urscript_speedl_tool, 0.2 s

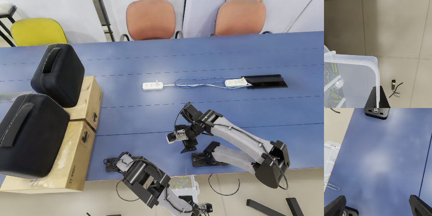R 67 735 251, -50 85 -18, -32 1 95, 92. L 101 896 -12, 13 98 18, 5 17 -98, 2. Camera 835, -2 84 53, 100 3 0

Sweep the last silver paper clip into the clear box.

speedl(in_tool([0.034, -0.064, 0.049, 0.35, 0.36, -0.45]), a=5) # right
rq_move(0) # right
speedl(in_tool([0.061, -0.001, 0.010, 0.00, 0.00, 0.00]), a=5) # left
rq_move(255) # left
